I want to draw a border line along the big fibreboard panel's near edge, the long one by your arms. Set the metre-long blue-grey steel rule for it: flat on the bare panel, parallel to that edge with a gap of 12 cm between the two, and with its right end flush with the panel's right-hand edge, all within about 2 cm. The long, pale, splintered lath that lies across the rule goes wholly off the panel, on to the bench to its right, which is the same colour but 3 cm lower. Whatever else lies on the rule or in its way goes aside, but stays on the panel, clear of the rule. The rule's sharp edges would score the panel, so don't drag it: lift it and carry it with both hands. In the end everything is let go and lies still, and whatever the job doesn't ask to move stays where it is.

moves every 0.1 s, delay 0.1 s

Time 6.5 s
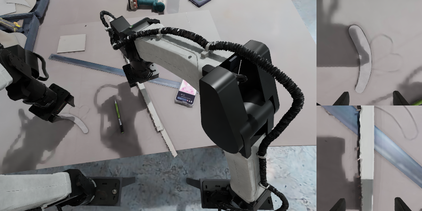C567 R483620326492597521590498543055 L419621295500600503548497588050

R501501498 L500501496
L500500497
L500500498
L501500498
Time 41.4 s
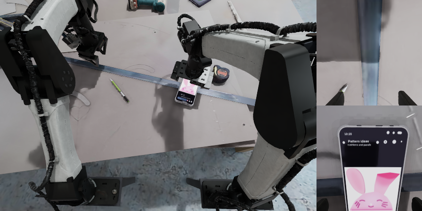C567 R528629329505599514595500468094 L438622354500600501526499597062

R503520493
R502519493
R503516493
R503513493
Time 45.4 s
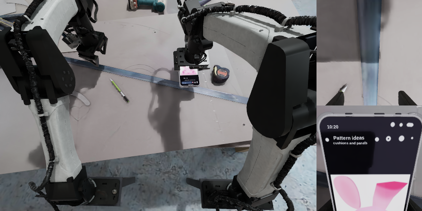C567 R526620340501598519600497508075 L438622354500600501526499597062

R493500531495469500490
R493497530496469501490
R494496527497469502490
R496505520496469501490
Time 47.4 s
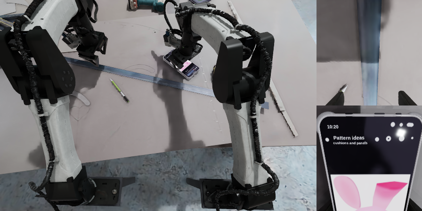C567 R524635358495599511570496571075 L438622354500600501526499597062

R498502503500499504490
R498502503500499504490
R498502503500499504490
R499501503
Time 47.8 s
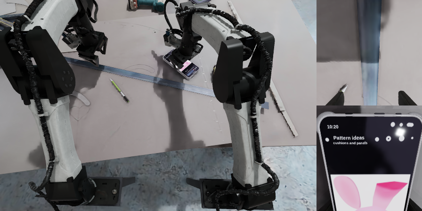C567 R524636359493599510570497571075 L438622354499600501526499597062

R498501502
R498500501
R498499501
R498499501
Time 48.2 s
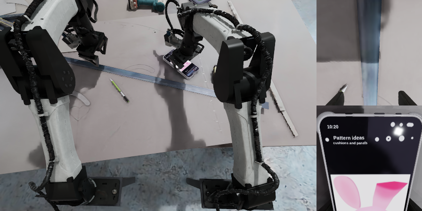C567 R524636359491599510570499571075 L438622354499600501526499597062

R498499501
R498499501
R498499501
R498499501
R499499501
R499499501
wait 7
R499500501500500500521
R499499501500500500521
R500500501500500500518
R502503497
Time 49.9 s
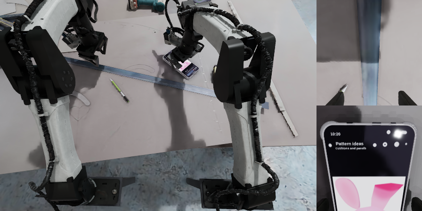C567 R523635361489599512570498572093 L438622354499600501526499597062

R503506494497501498500
R503506494497501498500
R504506494497501498500
R504505494497501498500
R503494495
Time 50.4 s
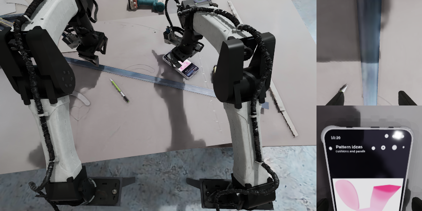C567 R523635361489599513570498572094 L438622354499600501526499597062

R503483495
R506469490498496497500
R508459484498491496500
R510454478497487495500
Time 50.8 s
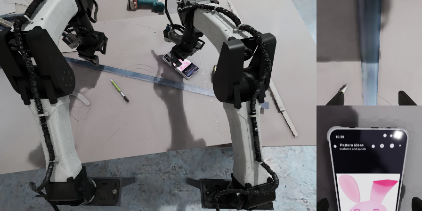C567 R523632360489599511569499573094 L438622354499600501526499597062

R515457468497483494492
R520458462499480493492
R521462462500481494495
R523468464502482495489
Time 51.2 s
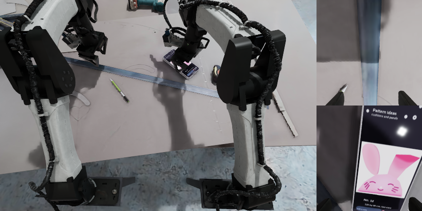C567 R526628351492600502557503582087 L438622354499600501526499597062

R524476466504483495489
R526484466504483495494
R521483480507487497500
R517481489508488498489
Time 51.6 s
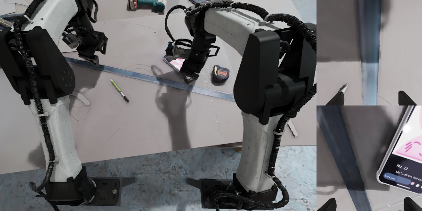C567 R532626337496600495542506590076 L438622354499600501526499597062

R515481492509490498489
R515482489507490498494
R515482489507492498500
R513482493507493498500
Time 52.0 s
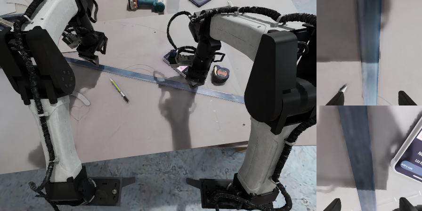C567 R535627332497600495533505594066 L438622354499600501526499597062

R512482495507495498500
R511482496507495498500
R511483495506496498500
R511483495506496498500
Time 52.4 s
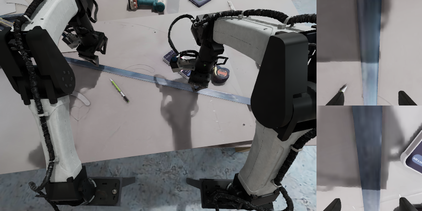C567 R536627329498600496528504596066 L438622354499600501526499597062

R511482495506496498500
R510482497506497498500
R509482500506498498500
R508482502506499499500
